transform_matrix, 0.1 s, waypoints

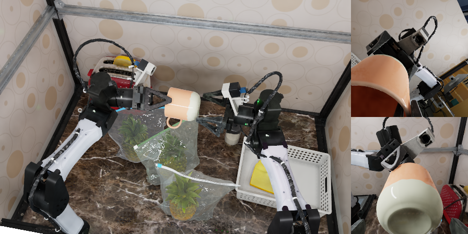R 331 -61 438, 7 100 -2, 100 -7 -1, 92. L 318 49 465, 1 -100 8, -63 5 78, 8. Camera -286 -74 1168, 61 10 -79, 17 -99 1
right matrix: 0.014 0.997 0.074 0.331 0.018 -0.074 0.997 -0.061 1.000 -0.012 -0.019 0.438; gripper: 0.092
left matrix: 0.779 -0.627 0.012 0.318 0.059 0.054 -0.997 0.049 0.624 0.777 0.079 0.465; gripper: 0.008

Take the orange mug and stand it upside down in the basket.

right matrix: 0.016 0.997 0.077 0.335 0.029 -0.077 0.997 -0.035 0.999 -0.014 -0.031 0.432; gripper: 0.093
left matrix: 0.786 -0.619 0.014 0.317 0.060 0.053 -0.997 0.050 0.616 0.784 0.078 0.465; gripper: 0.000
